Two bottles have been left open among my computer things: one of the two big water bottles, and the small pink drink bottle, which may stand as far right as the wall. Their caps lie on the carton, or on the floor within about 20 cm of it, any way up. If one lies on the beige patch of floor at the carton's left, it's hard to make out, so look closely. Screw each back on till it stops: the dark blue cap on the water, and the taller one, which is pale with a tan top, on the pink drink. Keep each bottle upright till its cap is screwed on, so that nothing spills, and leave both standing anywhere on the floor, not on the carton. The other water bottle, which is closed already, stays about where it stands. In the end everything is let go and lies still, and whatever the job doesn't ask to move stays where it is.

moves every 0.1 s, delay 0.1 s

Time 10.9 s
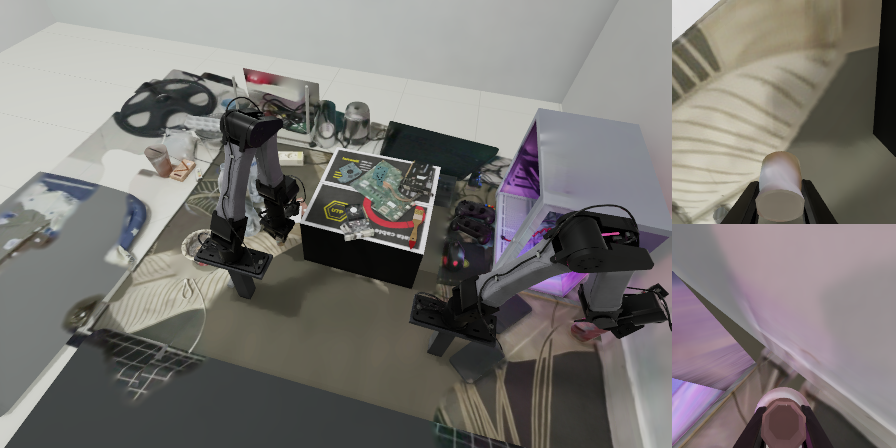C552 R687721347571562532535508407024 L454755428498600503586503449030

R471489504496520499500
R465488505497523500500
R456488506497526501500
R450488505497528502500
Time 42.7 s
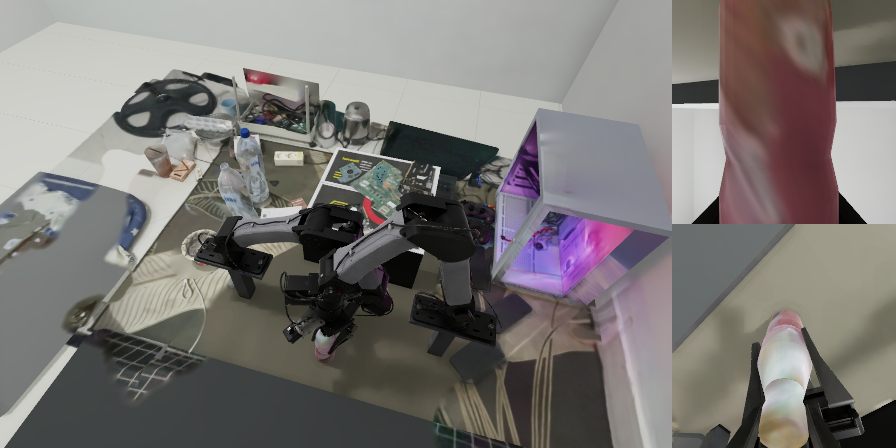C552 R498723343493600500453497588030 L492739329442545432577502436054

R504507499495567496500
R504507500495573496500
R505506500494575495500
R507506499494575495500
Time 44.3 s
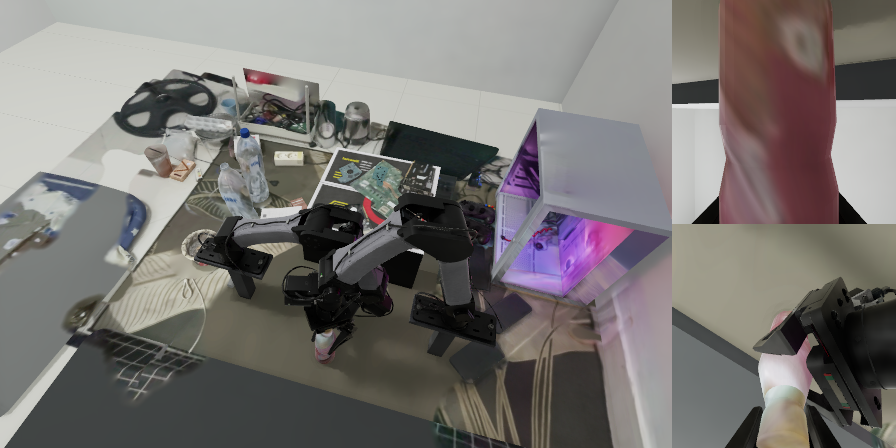C552 R499724336497600497595504531031 L491739329442545432577501436054

R504502497498502498500
R504502497
R504502497
R504502497
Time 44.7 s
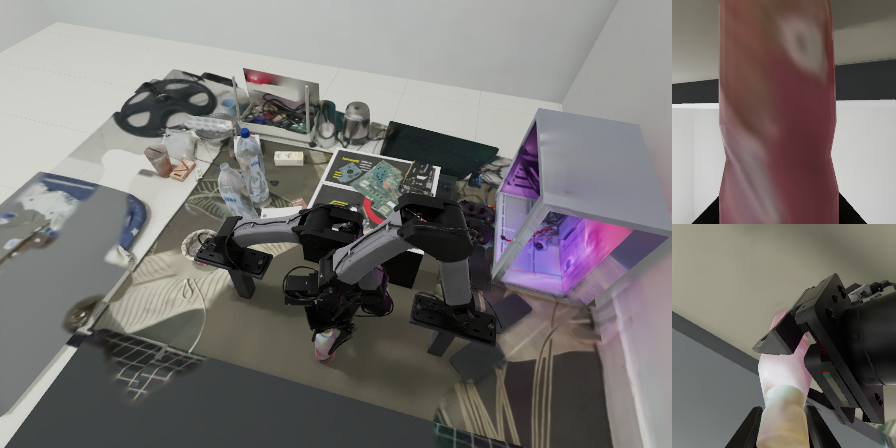C552 R499724336497600497596504527031 L492739329442545432577501436054

R504501497
R503501498
R503501498
R503501498
R503501498
R503501498
R503501499
R503501499
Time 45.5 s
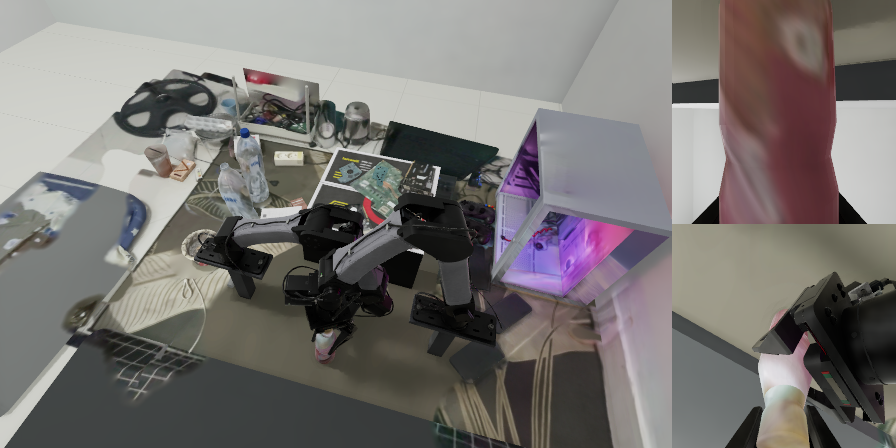C552 R499724336497600496596504526031 L492739329443545432577501436054

R503501500
R503501500
R503501500
R503501500
R502501500
R503501500
R503501500
R502501500
R502501500501499499522 L500500500500500500538
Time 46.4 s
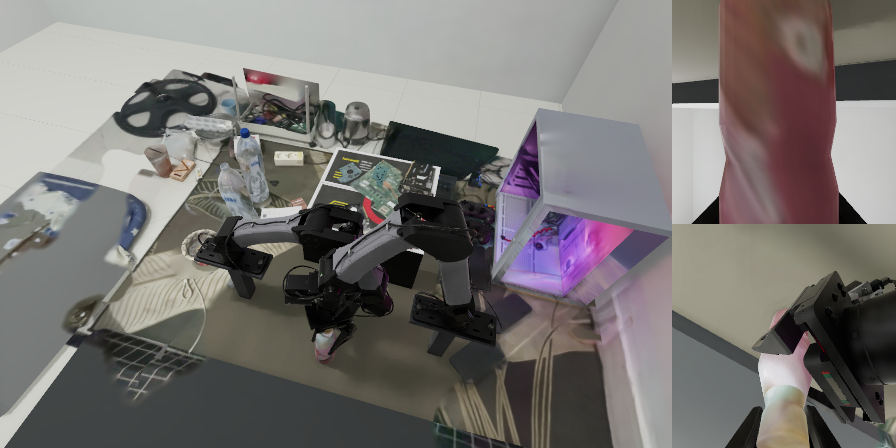C552 R499724336497600495596504526031 L492739329443545432577501436054

R502501500501499499522 L500500500500500500538
R499499503502500501513 L500500500500500500524
R489492507505500505500 L499500498
R486491508505500507500 L499500497
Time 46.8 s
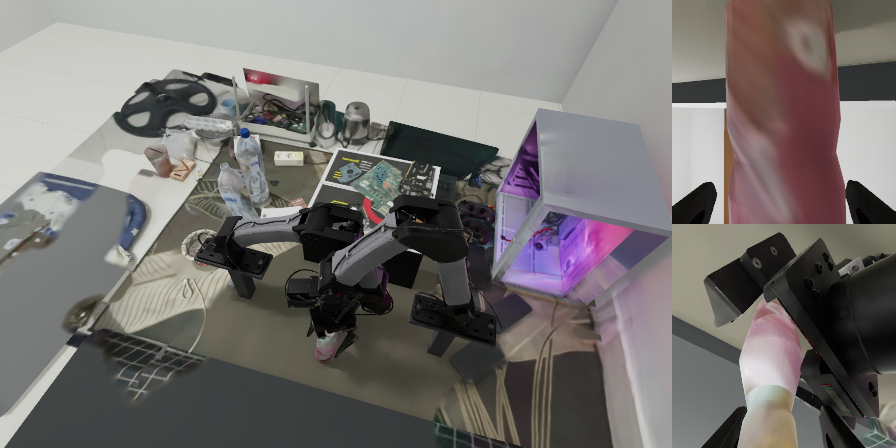C552 R503726334504600491596499526051 L492739329443545431578502437091

R486491507505500507500 L499500497
R491488507505500505500 L498497501501502502500
R495484507504500503500 L498494505502502503500
R499474508505499502500 L501490513503502504500
R503467509506499500500 L506487518503502504500
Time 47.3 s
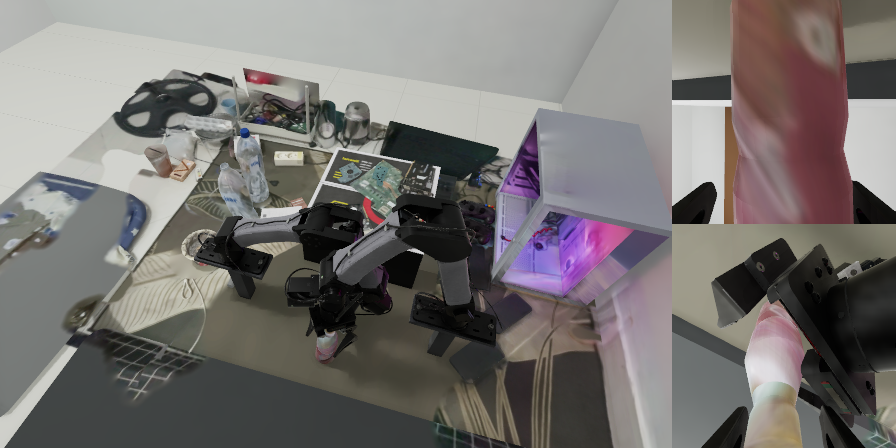C552 R503724335502600493596500527051 L491738330442544431577503437091

R503451510512496504500 L515485525503502502500
R504440510518493508500 L519485530503503501500
R508428508524490515500 L520487533504505495500
R510420510529489520500 L518489535505508491500
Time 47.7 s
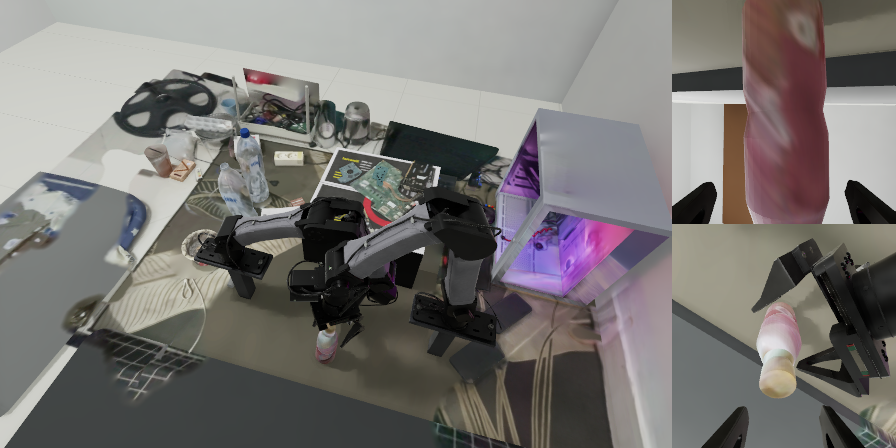C552 R503711335495600502595504531051 L497733336443544431578502438091

R517419517530492523500 L518485541508510481500
R524422525530495524500 L525475545510512471500
R532432539530502524500 L527460551512513461500
R535439549529507524500 L526457555514514455500
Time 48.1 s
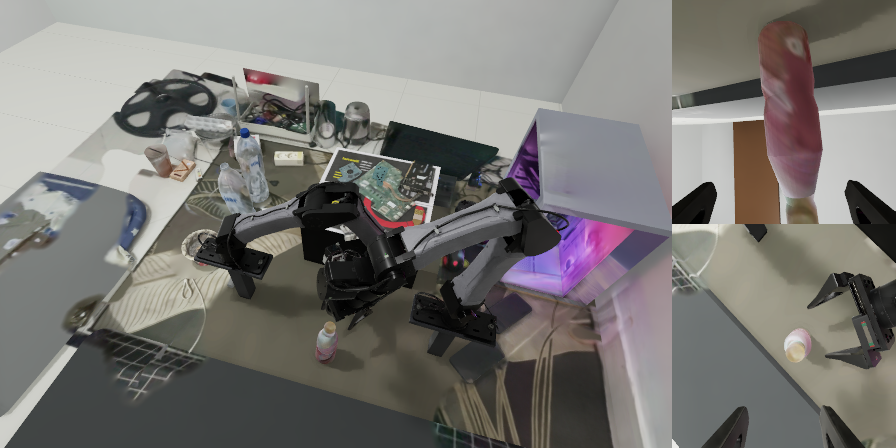C552 R507686336466591523587522545051 L502727346448557436574493433091

R537450561527515523500 L517458560515514456500
R537458567525520522500 L512462563516514457500
R538473573523526518500 L502465567516514461500
R540483577520532515500 L495466569516515463500
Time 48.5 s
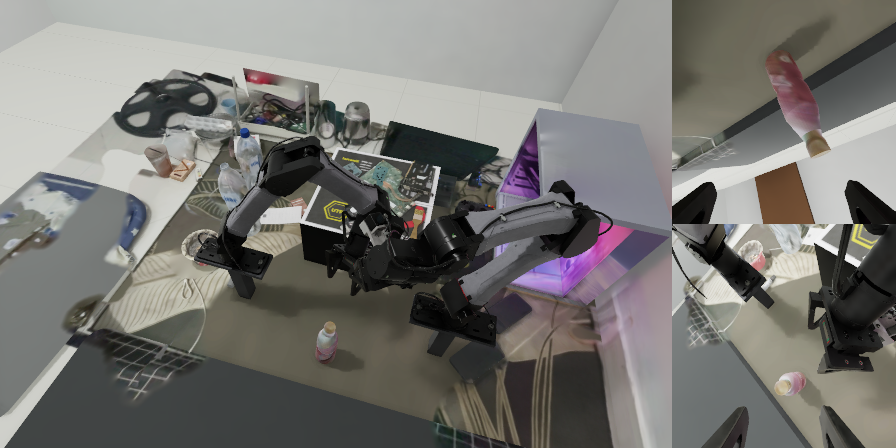C552 R517673349449575542584533543051 L504712360468577446562474426091

R540495577517535510500 L486468570515517466500
R538500573514536509500 L480470571514518468500
R539507567511537506500 L471475570513520472492
R540511563509536505500 L464478568512520475492
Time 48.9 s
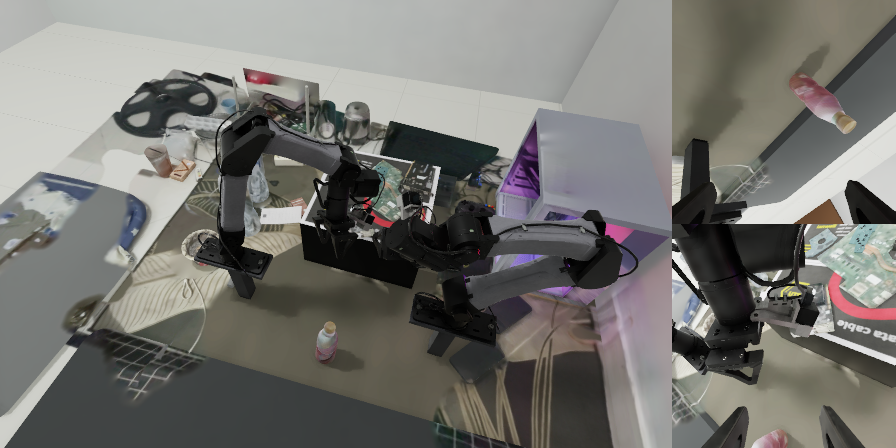C552 R531673372462563568591537517051 L497699380491589456544464418091

R543517557506535503500 L456481565512521480484
R546520554505535502500 L451482562511521483484
R548524546502533502500 L449484560512521486484
R548529542500532502500 L447485558512520488484
